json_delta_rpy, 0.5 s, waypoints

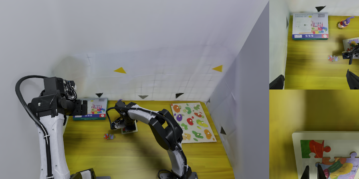R 299 26 21, 3 1 -100, 99 16 3, 10. L 276 273 324, 48 0 -88, 1 -100 0, 92. Camera -77 23 903, 62 -4 -78, -5 -100 2

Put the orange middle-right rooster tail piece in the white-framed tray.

{"right": {"position": {"x": -1.3, "y": -0.5, "z": -6.6}, "rotation": {"roll": -0.5, "pitch": 0.9, "yaw": 0.0}, "grip": 0.19}, "left": {"position": {"x": 0.0, "y": -0.1, "z": 0.0}, "rotation": {"roll": 0.0, "pitch": -0.1, "yaw": 0.0}}}
